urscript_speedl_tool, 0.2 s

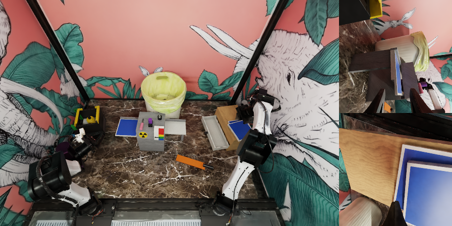R 426 723 561, -11 93 34, 28 36 -89, 0. L -357 749 448, 59 4 80, 16 -98 -7, 36. Camera 904, 2 77 63, 100 -3 0

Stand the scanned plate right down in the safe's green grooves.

speedl(in_tool([0.000, 0.000, 0.000, 0.00, 0.00, 0.00]), a=5) # right
rq_move(255) # right
speedl(in_tool([-0.078, -0.022, 0.003, -0.02, -0.06, -0.34]), a=5) # left
rq_move(159) # left
